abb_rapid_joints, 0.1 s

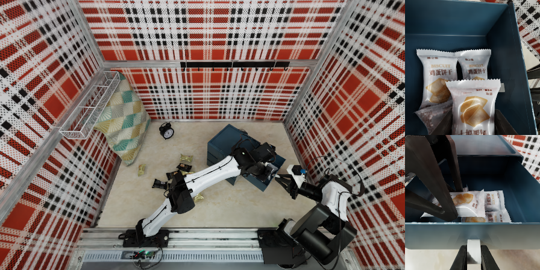R joints -46 68 45 -80 -67 -104, 211 -301 187, 62 70 -37, 75 -66 -1, 13. L joints -66 134 139 -59 2 -21, 236 -229 201, 22 -56 -80, -74 -63 24, 40. Camera -120 49 895, 64 0 -77, 0 -100 0
T_ROB_R: MoveAbsJ [-46.2,68.5,44.6,-79.7,-67.3,-104.1], vmax, fine, tool0;
T_ROB_R: g_MoveTo 13.4;
T_ROB_L: MoveAbsJ [-65.8,133.6,139.1,-59.2,1.7,-20.9], vmax, fine, tool0;
T_ROB_L: g_MoveTo 40.3;

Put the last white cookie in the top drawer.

T_ROB_R: g_MoveTo 0.0;
T_ROB_L: MoveAbsJ [-65.1,132.8,135.1,-53.6,3.1,-19.9], vmax, fine, tool0;
T_ROB_L: g_MoveTo 38.0;
